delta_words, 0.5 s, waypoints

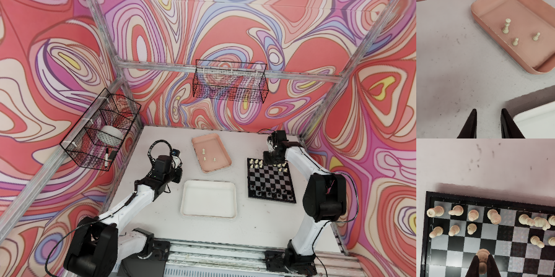R 352 777 513, 2 93 35, 100 -2 -1, 9. L -133 748 440, 24 66 71, 95 0 -32, 22. Camera 882, 2 76 65, 100 -3 0

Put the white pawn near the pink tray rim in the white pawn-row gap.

R right 9 down 5 tipaway 1 tipleft 1 close 4 L right 0 tipaway 0 open 1
